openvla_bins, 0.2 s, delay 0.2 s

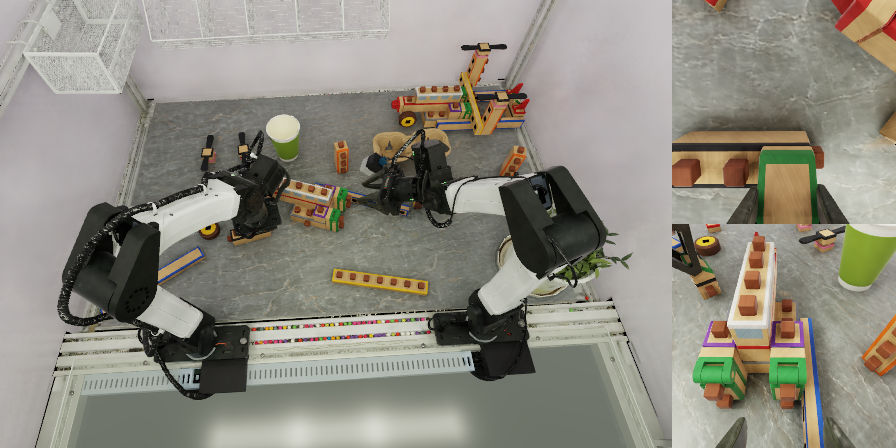R 69 -76 889, -83 1 56, 29 -85 44, 45. L -182 1 892, -7 21 97, 96 -26 13, 31. Camera 844, -2 -47 -88

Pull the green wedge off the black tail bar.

125 117 98 125 121 117 148 133 103 104 133 129 124 0
